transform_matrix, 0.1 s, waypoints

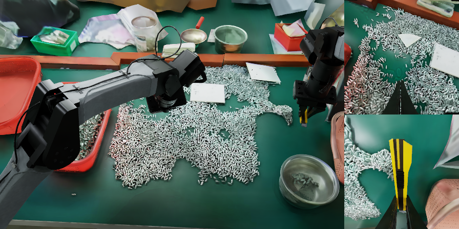R 437 -336 65, -2 0 -100, -22 -98 1, 18. L 464 62 66, 55 14 -82, 32 -95 5, 3. Camera -116 -3 687, 65 4 -76, 5 -100 -1
right matrix: 0.975 -0.221 -0.020 0.437 -0.221 -0.975 -0.003 -0.336 -0.019 0.007 -1.000 0.065; gripper: 0.018
left matrix: 0.771 0.316 0.552 0.464 0.288 -0.947 0.140 0.062 0.568 0.051 -0.822 0.066; gripper: 0.003

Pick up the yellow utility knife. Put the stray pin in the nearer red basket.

right matrix: 0.977 -0.211 -0.013 0.438 -0.211 -0.977 -0.001 -0.337 -0.013 0.004 -1.000 0.068; gripper: 0.000
left matrix: 0.761 0.323 0.562 0.467 0.290 -0.945 0.149 0.063 0.580 0.049 -0.813 0.070; gripper: 0.000
